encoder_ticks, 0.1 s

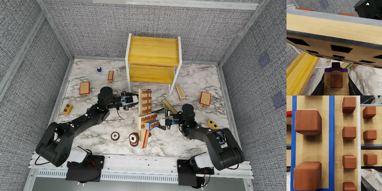R joints 20 86 21 53 -70 -43, 218 -58 160, 0 100 -8, 85 4 52, 63. L joints -26 84 40 31 46 35, 303 23 220, 30 -94 -14, -88 -21 -43, 31. Camera -91 0 981, 48 0 -88, 4 -100 2
2272,3023,2284,2647,1251,1556,63,1756,3002,2507,2402,2574,2444,31

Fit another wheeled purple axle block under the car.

2272,3023,2284,2647,1251,1556,22,1753,3002,2506,2404,2570,2447,0
